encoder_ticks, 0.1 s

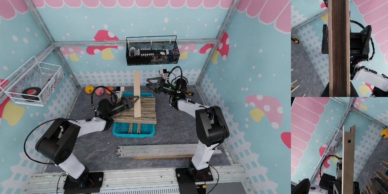R joints 12 104 68 56 -60 79, 431 -66 323, 29 94 16, 48 -1 -88, 86. L joints -28 97 46 65 39 -73, 358 3 270, 39 -90 18, -46 -2 89, 19. Camera -90 -22 795, 65 -3 -76, -4 -100 1
2182,3235,2818,2680,1369,2942,86,1734,3157,2575,2789,2490,1219,19

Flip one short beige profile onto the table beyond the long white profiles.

2182,3239,2821,2682,1371,2942,85,1733,3156,2580,2799,2496,1222,0
